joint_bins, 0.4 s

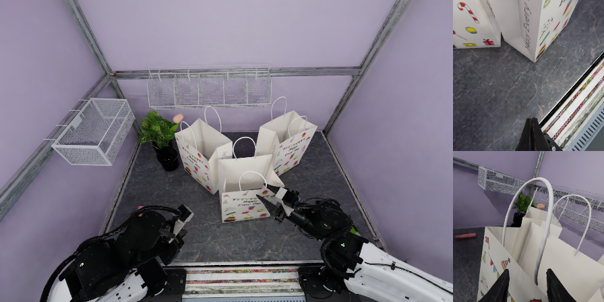R joints 49 43 23 22 -3 -16, 208 -60 281, 63 77 3, 74 -62 27, 38. L joints -45 30 49 -70 0 -1, 110 191 204, 45 -45 -77, -71 -70 0, 0. Camera -50 57 793, 64 -1 -77, -2 -100 0

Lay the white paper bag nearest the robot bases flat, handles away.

128 129 128 128 128 128 108 128 128 128 128 128 128 0
